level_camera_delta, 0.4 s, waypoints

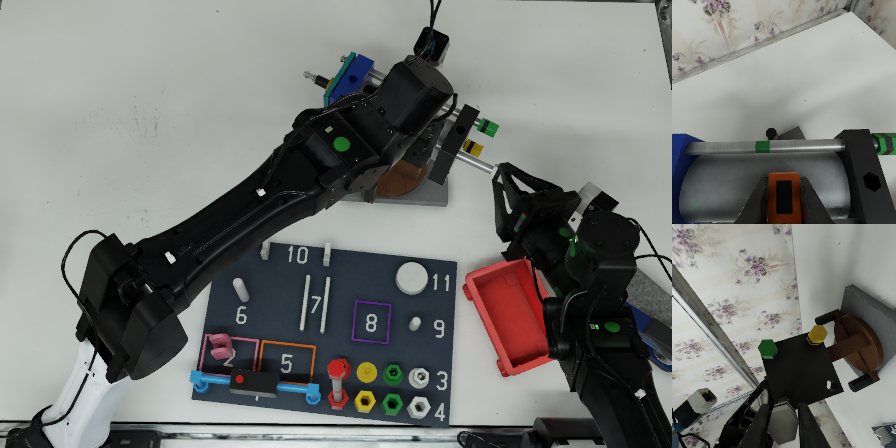R 219 802 354, -37 28 89, -18 92 -36, 18. L 106 785 441, 36 68 64, 87 -1 -49, 19. Camera 990, 1 94 34, 100 -1 0

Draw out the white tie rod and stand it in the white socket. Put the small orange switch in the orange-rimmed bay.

R501502498501501501482 L500500500500500500481
